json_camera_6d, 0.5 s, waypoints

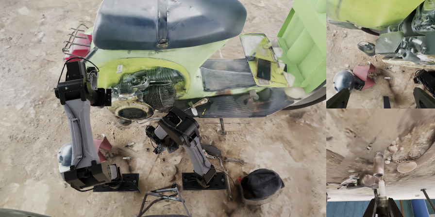R 81 205 1104, 50 20 84, -40 -81 43, 19. L -270 -38 774, -4 5 100, 100 -3 4, 92. Camera 1142, 2 -51 -86
{"right": {"position": [0.081, 0.205, 1.104], "rotation": [-0.768, 0.552, 0.325, -0.398, -0.809, 0.432], "gripper": 0.019}, "left": {"position": [-0.270, -0.038, 0.774], "rotation": [-0.034, -0.998, 0.049, 0.999, -0.032, 0.041], "gripper": 0.092}}

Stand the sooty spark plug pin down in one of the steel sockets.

{"right": {"position": [0.082, 0.209, 1.104], "rotation": [-0.769, 0.553, 0.320, -0.399, -0.807, 0.436], "gripper": 0.000}, "left": {"position": [-0.270, -0.038, 0.774], "rotation": [-0.034, -0.998, 0.049, 0.999, -0.032, 0.041], "gripper": 0.092}}
